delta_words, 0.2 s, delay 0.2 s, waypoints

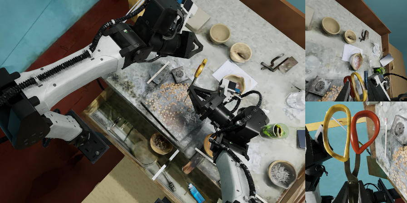R 130 576 170, -68 10 73, -3 99 -16, 16. L 133 517 283, 81 55 18, 57 -67 -47, 27. Camera 740, 2 97 22, 100 -2 0

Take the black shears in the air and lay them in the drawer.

R left 60 down 20 near 10 tipaway 4 ccw 7 tipright 11 close 16 L left 40 down 5 near 5 tipaway 7 ccw 7 tipleft 17 open 1
